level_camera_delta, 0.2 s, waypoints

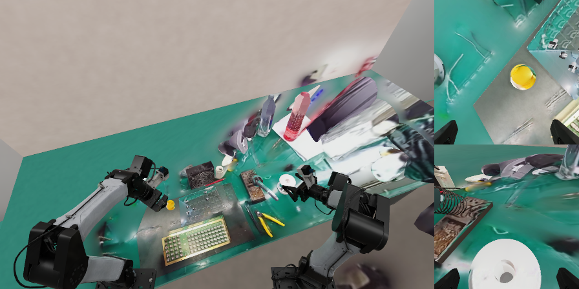R 307 803 462, -62 41 67, 75 5 66, 94. L -267 773 373, 13 97 21, 83 1 -55, 93. Camera 876, -2 76 65, 100 2 0

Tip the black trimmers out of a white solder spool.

R502482486484497484501 L500500500500500500501
